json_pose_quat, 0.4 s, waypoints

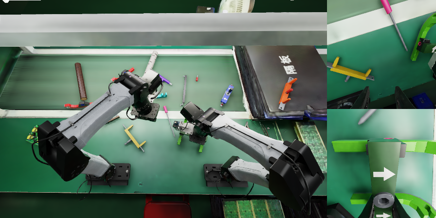R 163 -141 59, 2 -4 -100, 95 -32 3, 26. L 214 73 154, -12 -15 -98, -25 -95 18, 39. Camera 3 5 773, 38 2 -92, 1 -100 -2
{"right": {"position": [0.163, -0.141, 0.059], "rotation": [0.020, 0.814, 0.581, -0.002], "gripper": 0.026}, "left": {"position": [0.214, 0.073, 0.154], "rotation": [0.085, 0.987, -0.130, -0.048], "gripper": 0.039}}

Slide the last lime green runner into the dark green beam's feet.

{"right": {"position": [0.162, -0.137, 0.055], "rotation": [0.007, 0.816, 0.577, 0.004], "gripper": 0.000}, "left": {"rotation": [0.084, 0.987, -0.130, -0.049]}}
